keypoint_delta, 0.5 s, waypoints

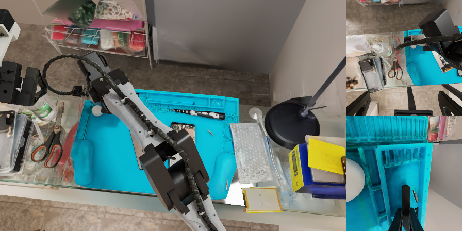R -159 731 451, -4 88 47, 12 -47 88, 12. L -289 446 301, 7 89 44, 99 1 -16, 93. Camera 753, 0 88 47, 100 0 0

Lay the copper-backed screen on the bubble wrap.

R502461496498503497502496508
